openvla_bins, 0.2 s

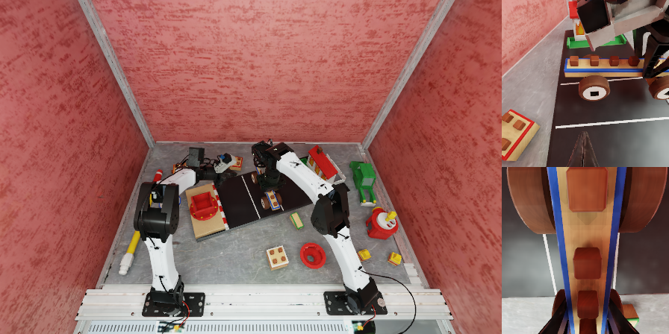R 75 96 941, -4 57 82, 95 -23 21, 31. L -71 32 964, 86 5 51, 30 77 -57, 0. Camera 886, 1 -63 -78

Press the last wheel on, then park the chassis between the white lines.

128 133 133 127 129 128 0 129 128 128 128 128 128 0
